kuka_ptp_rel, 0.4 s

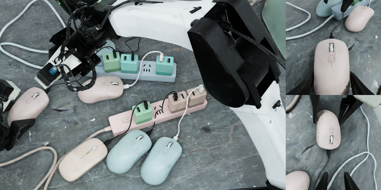R joints 45 130 104 -34 -28 -90, 327 142 91, -3 64 -77, 61 62 50, 26. L joints 10 79 10 18 42 43, 254 236 31, 58 -57 -58, -73 -69 -6, 65. Camera -119 -12 724, 50 -4 -87, -9 -100 0

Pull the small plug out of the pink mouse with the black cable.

R: PTP_REL {A1 0.12, A2 0.17, A3 0.36, A4 -0.30, A5 0.09, A6 0.17}
R: GRIP(26.0)
L: PTP_REL {A1 0.27, A2 0.41, A3 -0.29, A4 0.76, A5 0.27, A6 0.10}
L: GRIP(24.3)
